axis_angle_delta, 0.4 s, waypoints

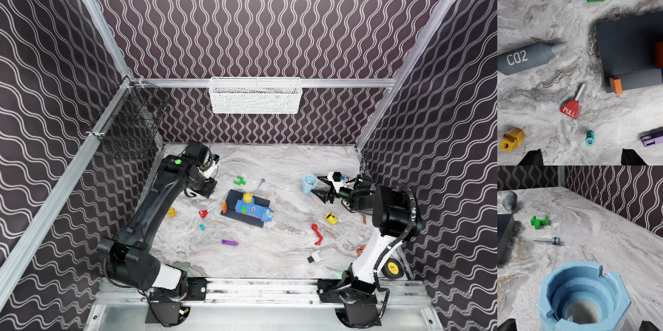R 410 -259 93, 50 85 -18, 86 -51 3, 77. L 307 215 227, 33 -8 -94, -44 -89 -8, 53. Camera -104 45 890, 62 1 -79, 1 -100 0

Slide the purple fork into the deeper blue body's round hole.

right position: -5.3 -2.9 5.6; rotation: -0.81 0.59 0.01 15.3; gripper: 8.0
left position: 0.0 0.0 0.0; rotation: -0.58 -0.81 -0.01 0.1; gripper: 5.4
